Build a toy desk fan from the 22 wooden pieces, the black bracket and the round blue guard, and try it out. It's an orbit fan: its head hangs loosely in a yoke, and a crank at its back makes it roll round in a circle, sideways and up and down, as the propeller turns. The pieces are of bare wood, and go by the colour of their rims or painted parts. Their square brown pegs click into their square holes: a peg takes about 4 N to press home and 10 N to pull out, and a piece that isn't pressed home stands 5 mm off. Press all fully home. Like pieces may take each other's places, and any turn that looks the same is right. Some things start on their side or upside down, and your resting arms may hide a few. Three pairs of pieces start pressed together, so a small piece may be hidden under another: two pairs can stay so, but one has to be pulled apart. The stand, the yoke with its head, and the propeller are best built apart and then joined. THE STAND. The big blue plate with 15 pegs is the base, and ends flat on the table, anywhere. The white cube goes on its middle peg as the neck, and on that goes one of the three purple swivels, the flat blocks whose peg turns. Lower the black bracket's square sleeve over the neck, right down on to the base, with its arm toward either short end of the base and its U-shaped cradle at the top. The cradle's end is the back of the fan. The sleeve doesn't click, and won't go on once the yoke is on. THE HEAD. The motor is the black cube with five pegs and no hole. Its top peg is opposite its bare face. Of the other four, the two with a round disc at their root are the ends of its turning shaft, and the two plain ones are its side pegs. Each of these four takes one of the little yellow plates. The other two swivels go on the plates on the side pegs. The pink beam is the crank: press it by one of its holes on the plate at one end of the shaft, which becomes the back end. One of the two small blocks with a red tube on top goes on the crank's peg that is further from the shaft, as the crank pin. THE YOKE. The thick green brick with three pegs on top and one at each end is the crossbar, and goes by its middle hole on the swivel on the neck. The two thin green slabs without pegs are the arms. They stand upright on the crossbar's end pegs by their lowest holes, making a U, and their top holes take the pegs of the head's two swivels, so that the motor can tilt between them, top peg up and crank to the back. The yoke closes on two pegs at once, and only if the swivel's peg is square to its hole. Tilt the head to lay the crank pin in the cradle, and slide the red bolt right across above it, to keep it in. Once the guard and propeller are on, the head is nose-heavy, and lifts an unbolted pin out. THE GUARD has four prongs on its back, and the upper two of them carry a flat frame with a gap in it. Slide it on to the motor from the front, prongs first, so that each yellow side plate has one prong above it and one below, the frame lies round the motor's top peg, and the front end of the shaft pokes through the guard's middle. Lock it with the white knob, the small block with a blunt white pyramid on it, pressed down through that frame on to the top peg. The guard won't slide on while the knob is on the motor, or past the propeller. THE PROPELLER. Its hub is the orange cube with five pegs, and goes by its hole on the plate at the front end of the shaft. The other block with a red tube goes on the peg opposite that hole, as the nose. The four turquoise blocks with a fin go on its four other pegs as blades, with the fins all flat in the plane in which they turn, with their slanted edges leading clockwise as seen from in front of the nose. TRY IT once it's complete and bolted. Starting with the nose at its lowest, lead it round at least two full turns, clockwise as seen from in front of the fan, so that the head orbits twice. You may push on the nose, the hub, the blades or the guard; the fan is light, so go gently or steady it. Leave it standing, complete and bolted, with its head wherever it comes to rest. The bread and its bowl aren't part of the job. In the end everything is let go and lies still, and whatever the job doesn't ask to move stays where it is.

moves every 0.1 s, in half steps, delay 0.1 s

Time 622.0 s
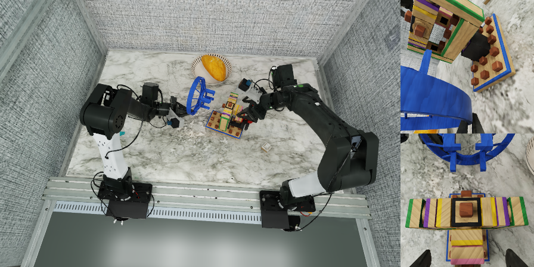C563 R541675369435573520530500595070 L491698376597524509483585451004

hold
hold
hold
hold
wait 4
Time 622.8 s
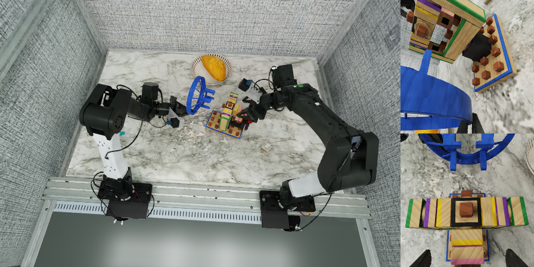C563 R541676369435573520530500595070 L491697376597524509484585450004

hold
R496502500
R494506500
R488512505
R487514509500500498500
R483516515
R483514517504500498500
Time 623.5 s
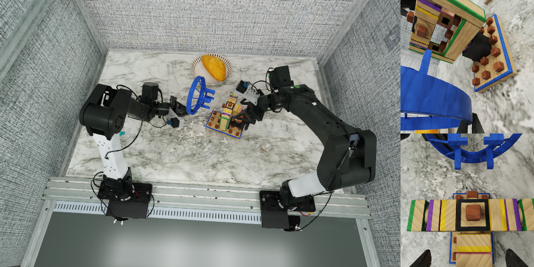C563 R539678368435574517528503596070 L491697376597524509484585450004

R487510517
R491508517
R497502514
R499500514
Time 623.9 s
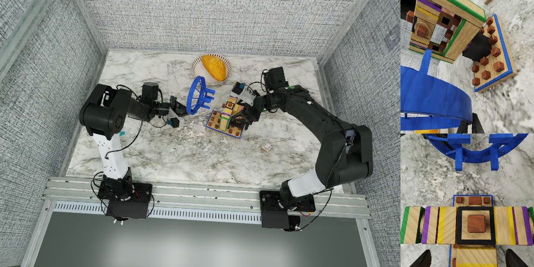C563 R537680369436575517528502596070 L491697376597524509484585450004

R501498512 L498502496
R501498510 L495504492500496500497
R501498510 L511504487
R501498510 L523504483
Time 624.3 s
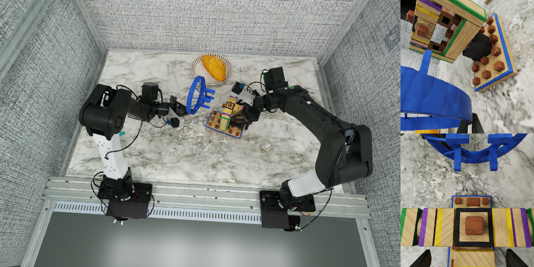C563 R537680370436574518528502596070 L491697376597524510484585450004

R501498508 L523504485
R500498506 L523502488
L517502491
L518502493
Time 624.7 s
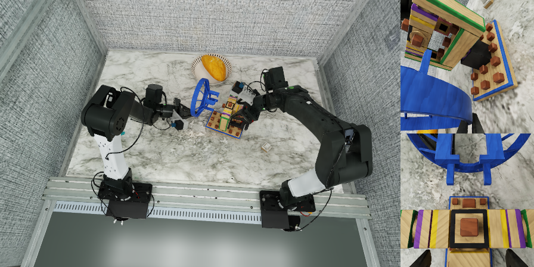C563 R537680371436574519529500596070 L495697373597524510484585450004

L516504493
L511504491
L511506491
L511506491
